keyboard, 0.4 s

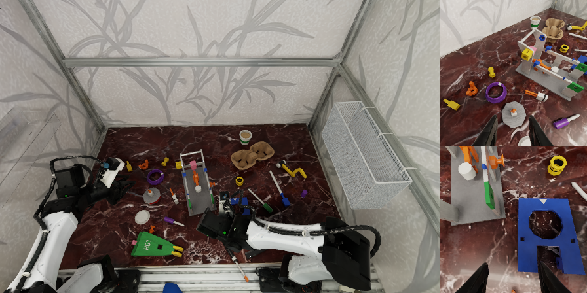R 15 799 305, -9 80 59, 99 3 11, 57. L -325 689 404, 55 50 67, 77 0 -64, 35. Camera 892, 0 78 63, 100 0 0

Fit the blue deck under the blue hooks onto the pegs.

R> d5 f13 s4 k1 L> x1
